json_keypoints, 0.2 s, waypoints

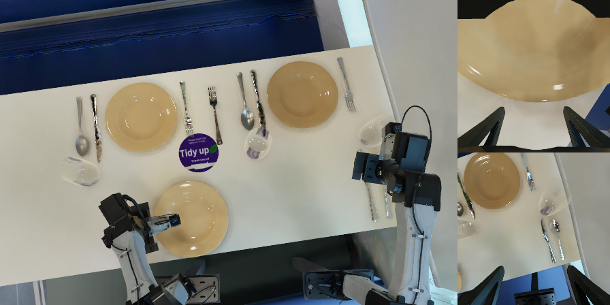R 324 -285 224, 32 -6 -95, -17 -99 0, 92. L 181 337 28, 2 -3 -100, -97 -23 -2, 92. Camera 188 97 1196, 18 -1 -98, -3 -100 0
{"right": {"points": [286.1, -277.8, 337.5, 333.6, -229.6, 223.6, 314.8, -340.2, 224.2]}, "left": {"points": [178.0, 340.5, 148.1, 126.2, 323.7, 27.4, 235.3, 349.3, 29.1]}}

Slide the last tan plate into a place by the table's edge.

{"right": {"points": [285.9, -277.8, 337.5, 333.7, -229.6, 223.8, 314.9, -340.2, 224.3]}, "left": {"points": [179.3, 314.4, 139.8, 125.2, 293.8, 20.6, 234.2, 320.6, 19.3]}}
